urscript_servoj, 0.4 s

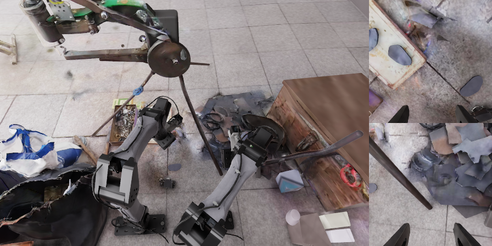R joints -42 64 59 -69 -19 -40, 202 -233 162, 41 9 -91, 4 -100 -8, 56. L joints -18 94 76 -61 2 29, 316 33 113, 16 -6 -99, -73 -68 -7, 58. Camera -108 -50 901, 55 -1 -84, -5 -100 -2
servoj([-0.7278, 1.1175, 1.0293, -1.2092, -0.3395, -0.6998]) # right
rq_move(99) # right
servoj([-0.3175, 1.6357, 1.3208, -1.0723, 0.0270, 0.5076]) # left
rq_move(93) # left

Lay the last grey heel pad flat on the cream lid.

rq_move(102) # right
servoj([-0.4974, 1.5459, 1.2682, -1.2399, 0.0473, 0.9553]) # left
rq_move(117) # left
